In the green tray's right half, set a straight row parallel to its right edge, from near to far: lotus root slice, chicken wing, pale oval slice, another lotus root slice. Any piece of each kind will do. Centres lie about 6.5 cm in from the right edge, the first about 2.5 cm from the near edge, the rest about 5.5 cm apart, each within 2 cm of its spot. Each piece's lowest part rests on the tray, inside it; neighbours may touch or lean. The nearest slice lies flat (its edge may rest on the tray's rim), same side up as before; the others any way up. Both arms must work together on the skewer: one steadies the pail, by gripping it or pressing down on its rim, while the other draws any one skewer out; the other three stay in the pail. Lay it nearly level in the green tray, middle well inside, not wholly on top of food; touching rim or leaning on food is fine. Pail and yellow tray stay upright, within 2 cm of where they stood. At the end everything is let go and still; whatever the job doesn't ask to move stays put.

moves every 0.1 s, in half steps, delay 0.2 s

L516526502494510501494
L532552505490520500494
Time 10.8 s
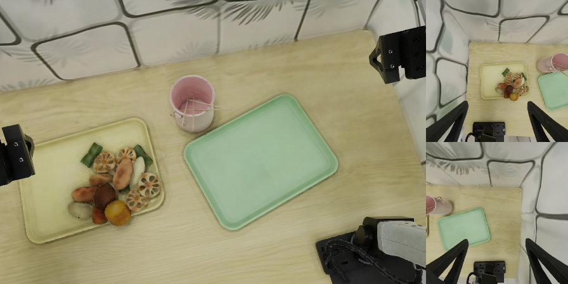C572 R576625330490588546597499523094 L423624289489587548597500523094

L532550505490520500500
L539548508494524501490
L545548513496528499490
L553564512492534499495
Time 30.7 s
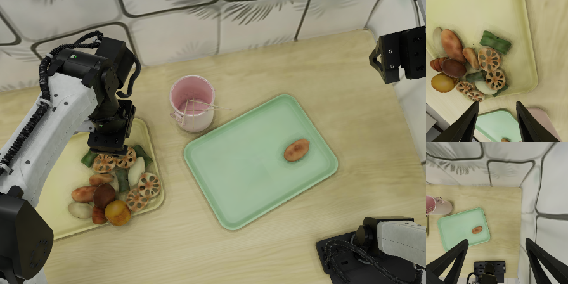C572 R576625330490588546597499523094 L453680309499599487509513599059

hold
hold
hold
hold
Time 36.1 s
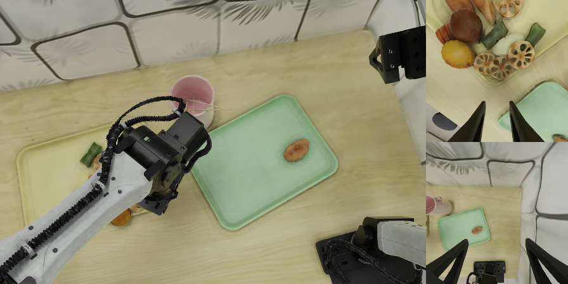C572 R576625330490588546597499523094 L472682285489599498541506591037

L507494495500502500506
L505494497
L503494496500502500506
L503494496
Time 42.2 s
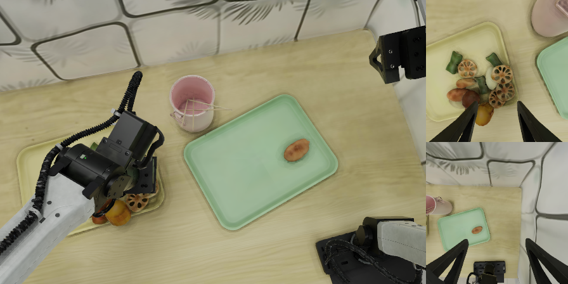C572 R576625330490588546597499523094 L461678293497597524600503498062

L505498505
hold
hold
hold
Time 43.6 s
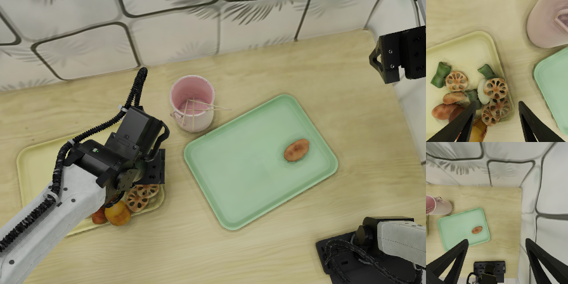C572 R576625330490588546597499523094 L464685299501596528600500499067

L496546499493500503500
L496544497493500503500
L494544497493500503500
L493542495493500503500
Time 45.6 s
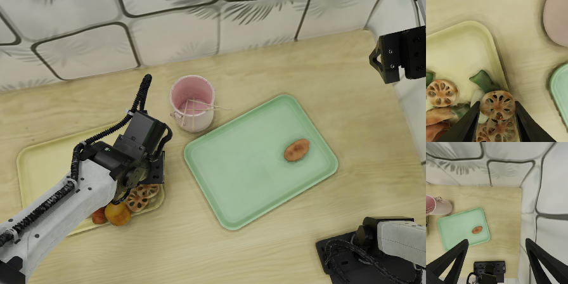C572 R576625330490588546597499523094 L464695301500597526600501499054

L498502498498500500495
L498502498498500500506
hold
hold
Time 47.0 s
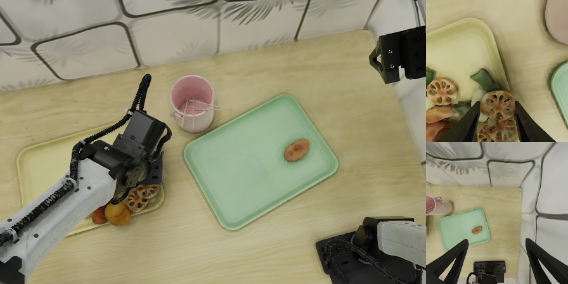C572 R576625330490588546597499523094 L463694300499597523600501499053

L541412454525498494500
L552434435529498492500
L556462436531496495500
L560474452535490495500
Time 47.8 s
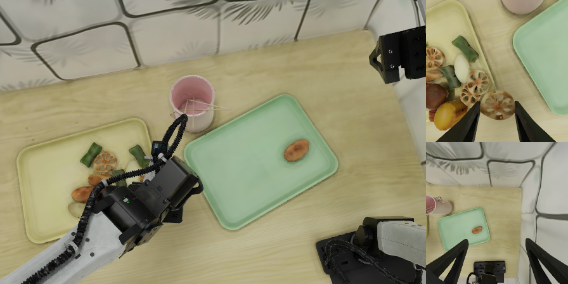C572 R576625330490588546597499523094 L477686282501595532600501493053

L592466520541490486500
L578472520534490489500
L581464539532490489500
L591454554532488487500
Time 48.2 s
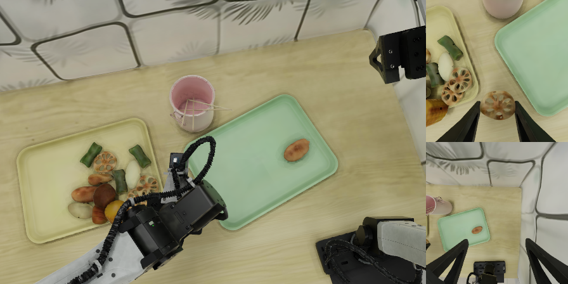C572 R576625330490588546597499523094 L486687279503591542600500494053

L608452559533492485500
L588456546528494486500
L582458549526494488500
L581458555524494489500
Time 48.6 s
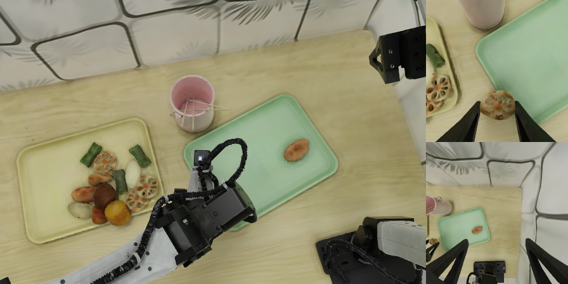C572 R576625330490588546597499523094 L497687284503588548600499495053

L596456563524494489500
L578458548522496491500
L571460549519498493500
L571462553517498492500
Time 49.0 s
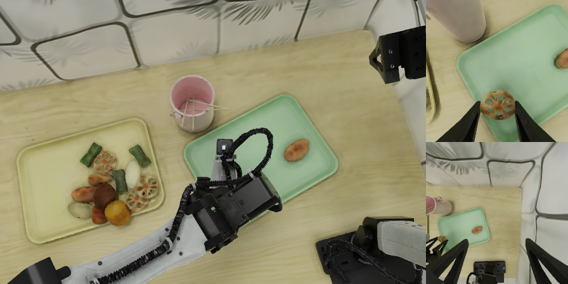C572 R576625330490588546597499523094 L508687291505586551600497495053

L579462565517500492500
L559466551517500496500
L552468554514502498500
L549468564512502498500
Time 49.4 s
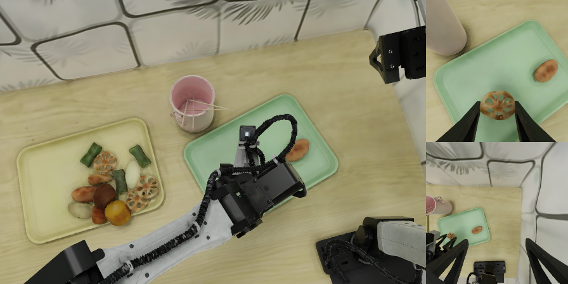C572 R576625330490588546597499523094 L520686298509583554600493494053

L559466580513504494500
L543468565511504496500
L537472564509506495500
L536474568505510493500
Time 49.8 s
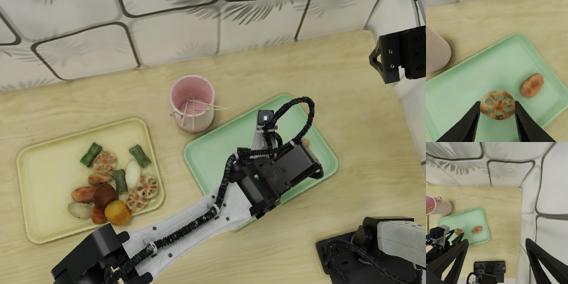C572 R576625330490588546597499523094 L528686307511582557599491492053

L544474582505512491500
L535474566505510493500
L528482567503512492500
L527490563503514492500
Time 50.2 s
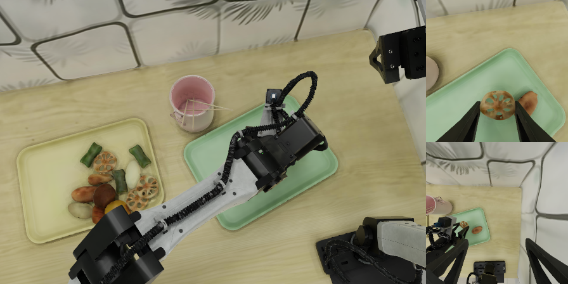C572 R576625330490588546597499523094 L533686318516581557599489489053

L530492567503514490500
L522492556503510492500
L520496539503508494500
L520496525505506495500
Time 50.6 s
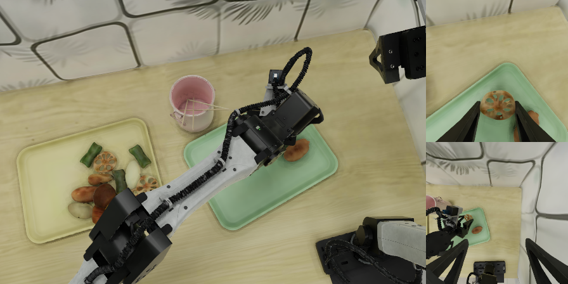C572 R576625330490588546597499523094 L535688328521581555598486485053

L521498519505504495500
L519496519507504495500
L517488521507502493500
L515484518509500493500
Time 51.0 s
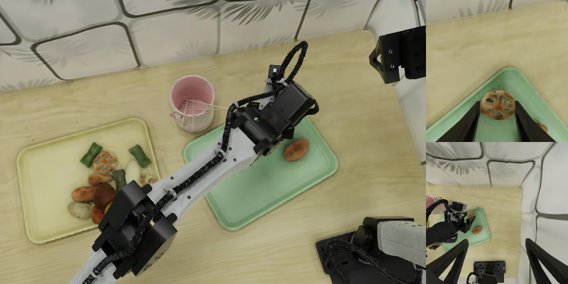C572 R576625330490588546597499523094 L536693331522582552597486482053

L517480519509500491500
L520482517511500492500
L520488517511500492500
L520490517511500492500
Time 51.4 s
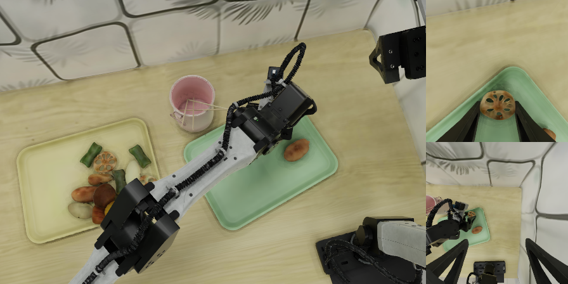C572 R576625330490588546597499523094 L536695332521583551597486482053

L516490515509500491500
L516490515509500493500
L516486515509500493500
L516482517509498493500
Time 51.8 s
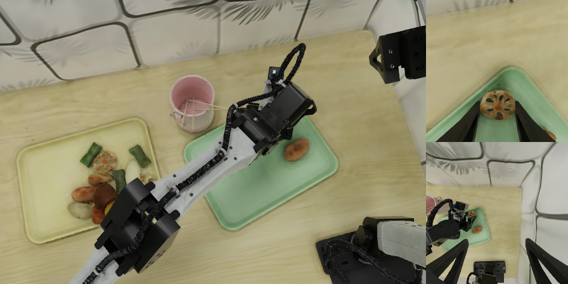C572 R576625330490588546597499523094 L536696332522583552597486481053

L516482515509498491500
L514482514509498493500
L512484512507498495514
L507488507505498497507
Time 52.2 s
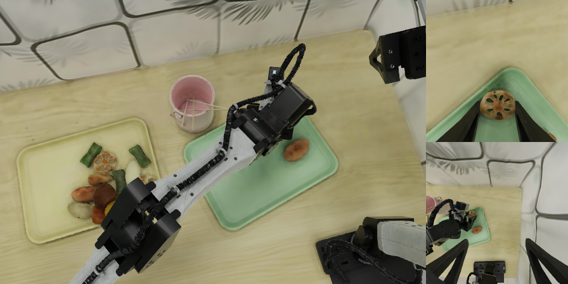C572 R576625330490588546597499523094 L537696332523582553597485481053

L505488505
L501490504
L502490502
L500492502
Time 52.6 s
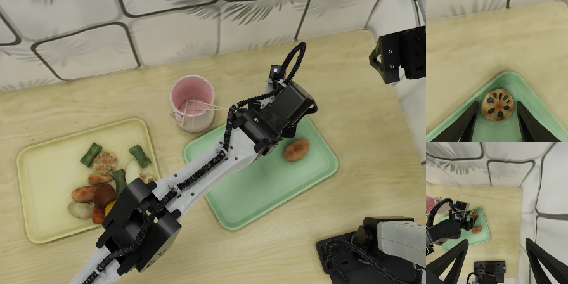C572 R576625330490588546597499523094 L538695333525581554597483481060

L500494500
hold
hold
hold
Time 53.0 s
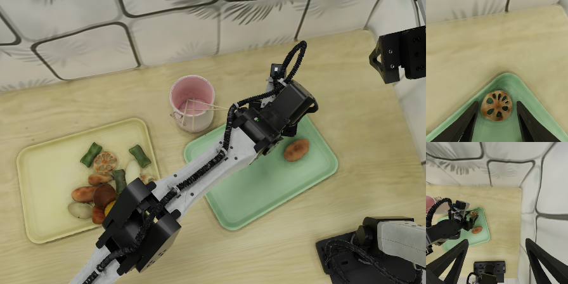C572 R576625330490588546597499523094 L538694334525580555597483481060

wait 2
L492480487
L487460476
L493438463
L505406456502502498500
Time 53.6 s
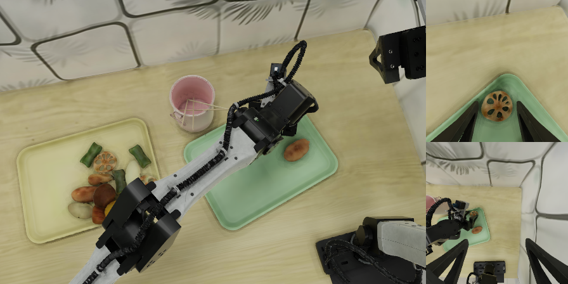C572 R576625330490588546597499523094 L538695334524580555597483482060

L510396433500512498500
L507404410498522498500
L500426407496524499500
L484456407492530501500
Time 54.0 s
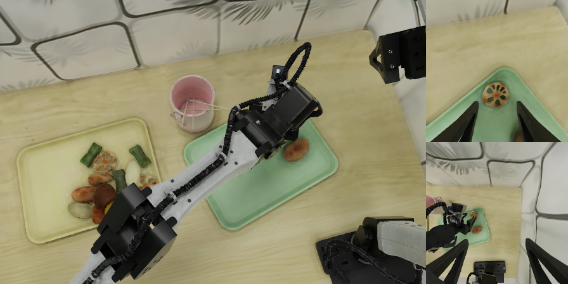C572 R576625330490588546597499523094 L538688329524581554597484481060

L477478412490536499500
L469490408490540499500
L470480415491544495500
L471468421493546491500
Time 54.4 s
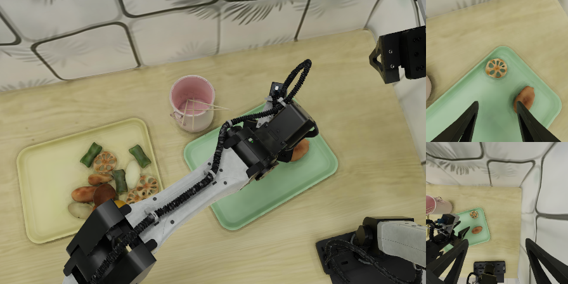C572 R576625330490588546597499523094 L532686315525585547595488472060

L469462425493546491500
L461464425493546491500
L450470430491544493500
L439474434491542495500
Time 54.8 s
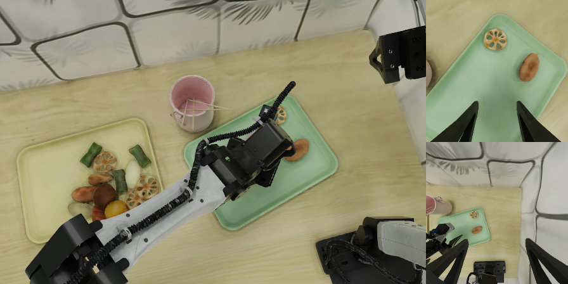C572 R576625330490588546597499523094 L525687303530588537589488456060

L459476451493534495500
L457476451493534495500
L448480442490536497500
L428486430488540500500
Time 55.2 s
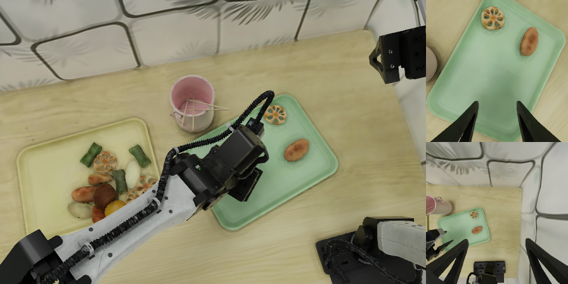C572 R576625330490588546597499523094 L516686296534590528582487444060

L442482443490534499500
L438482442488536500500
L431488437485538504500
L414492428483540508500
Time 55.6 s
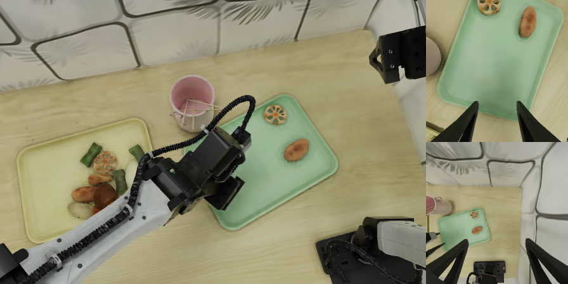C572 R576625330490588546597499523094 L507684291536591522574487434060

L433492437483534504500
L430492441483536504505
L422492442483540506505
L410494440481542507500
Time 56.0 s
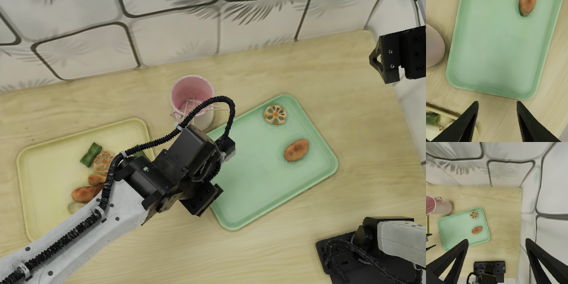C572 R576625330490588546597499523094 L497683287534593515566487426061

L405490447480544509500
L404488451480548509500
L410488454481548507500
L420480466483546506500
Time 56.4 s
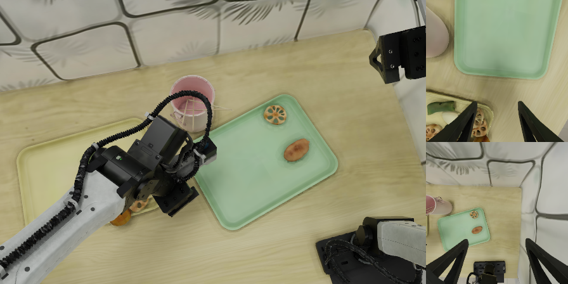C572 R576625330490588546597499523094 L484683286530595507555488418065

L435476474484542502500
L447478478484538500500
L453488475482534501500
L462498468480528501500
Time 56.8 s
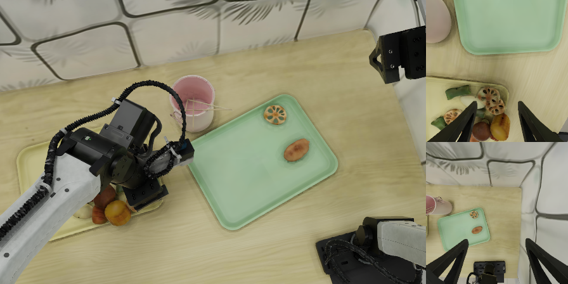C572 R576625330490588546597499523094 L471681288524597500542490410065

L471498467480524501500
L476496470482520499500
L478496472484516500500
L480496473484514500500
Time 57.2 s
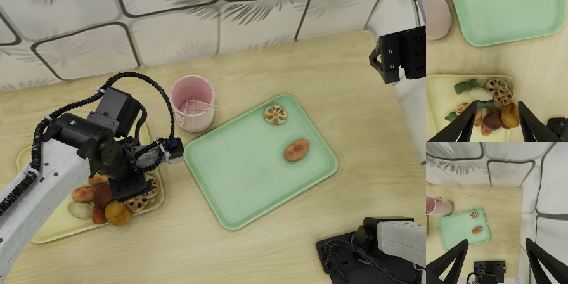C572 R576625330490588546597499523094 L466680290522598496532489406065

L480498473484512500500
L480498475484512502500
L478498474484510502500
L484498471484508500500
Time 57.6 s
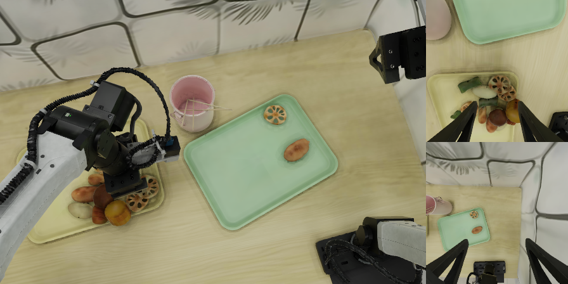C572 R576625330490588546597499523094 L463680291521598494528488405065

L487498466484506500500
L491498464484506500500
L493498465484504500500
L493498467484504498500
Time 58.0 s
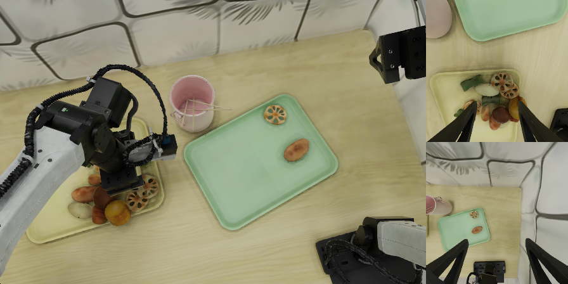C572 R576625330490588546597499523094 L462680292520598493525488404065

L495500467484504498500
L495500469486502498500
L500500476488502496500
L503500482492500497500
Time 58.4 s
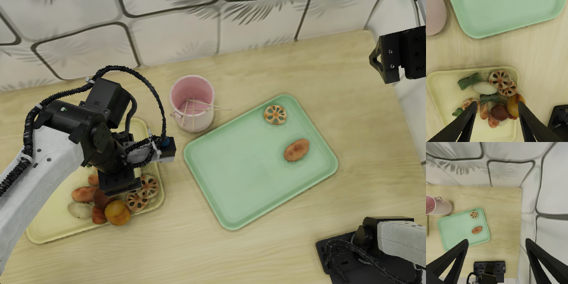C572 R576625330490588546597499523094 L461680291519598491524486404065

L504500488494500497500
L505500493
L503500494
hold
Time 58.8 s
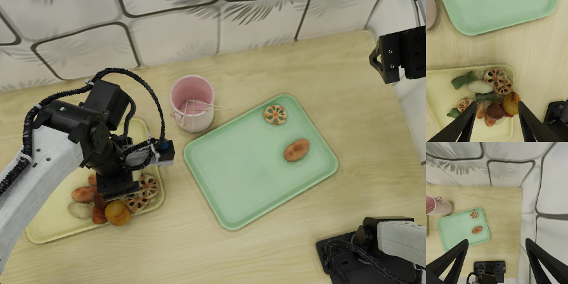C572 R576625330490588546597499523094 L461679288519597487524483404065

hold
hold
L508524503504504501500
L513544508510508501500
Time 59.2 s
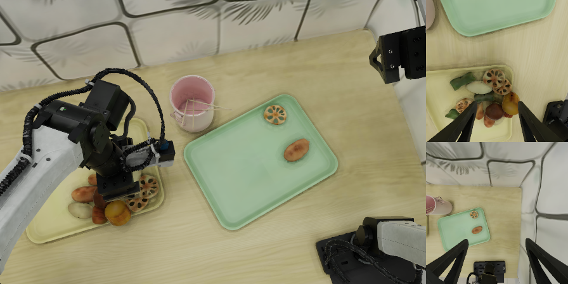C572 R576625330490588546597499523094 L461679288520597486524482405065

L517556509510508501500
L520556517514508502500
L521550521514508500500
L519544521514506500500
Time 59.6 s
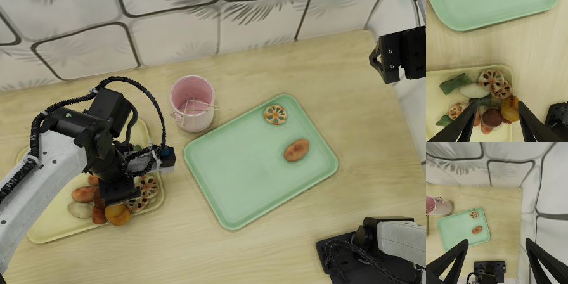C572 R576625330490588546597499523094 L461685286519597485523480405065

L513534522512504502500
L513528520512504502500
L512526516512502502500
L510526512510502501500
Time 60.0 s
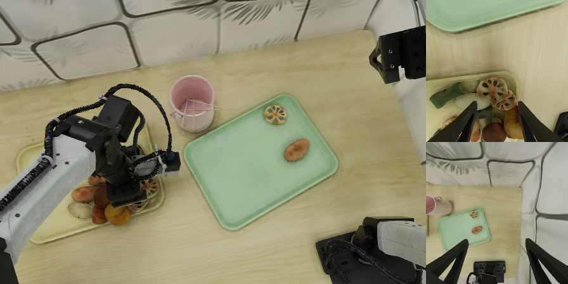C572 R576625330490588546597499523094 L462690287520597486521482404065

L510528512508502503500
L510522516510502503500
L510520514508502503500
L508520511508502503500
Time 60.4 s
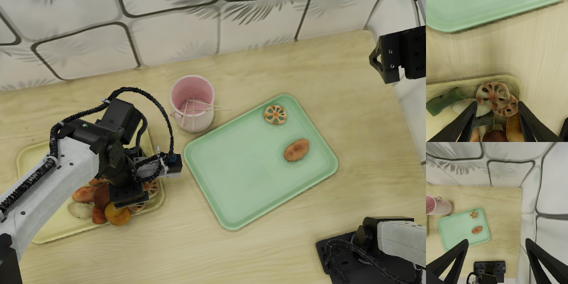C572 R576625330490588546597499523094 L463693287520597487520483404065

L508518511508500503500
L506514511508500503500
L506512511508500503500
L504512511508500503500
